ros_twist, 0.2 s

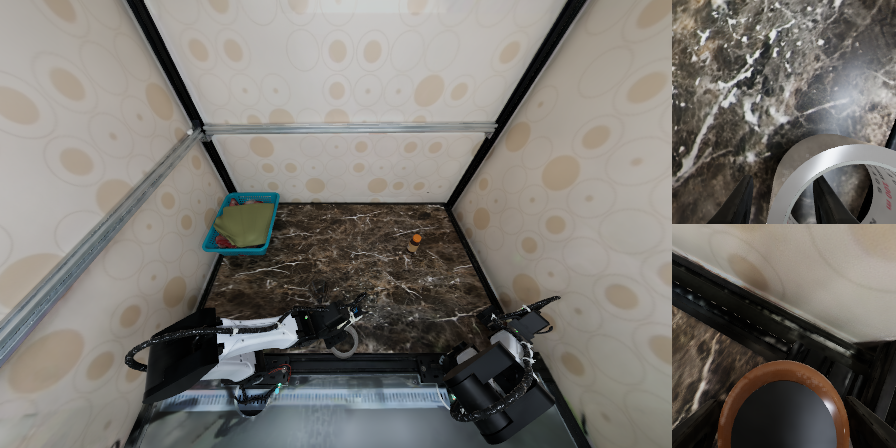R 118 -516 33, 31 -56 -77, -87 -49 1, 90. L 116 39 30, 19 -44 -87, -92 -40 0, 43. Camera -59 62 798, 64 -1 -77, -1 -100 1

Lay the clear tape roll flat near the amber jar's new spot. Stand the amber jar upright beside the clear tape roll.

right_twist: {linear: {x: 0.002, y: -0.002, z: 0.002}, angular: {x: 0.00, y: 0.00, z: 0.00}}
right_gripper: {position: 0.089}
left_twist: {linear: {x: -0.001, y: -0.003, z: 0.000}, angular: {x: 0.00, y: 0.00, z: 0.00}}
left_gripper: {position: 0.042}
